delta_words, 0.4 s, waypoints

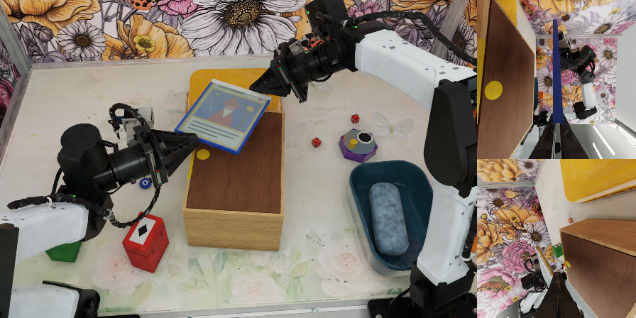R 32 590 636, -85 53 7, 51 84 -21, 0. L -83 588 498, 89 0 46, 0 -100 0, 7. Camera 813, 0 79 61, 100 0 0

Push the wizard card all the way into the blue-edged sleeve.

R right 1 down 2 away 14 tipnear 2 ccw 2 tipleft 1 L left 1 up 1 away 4 ccw 1 close 7
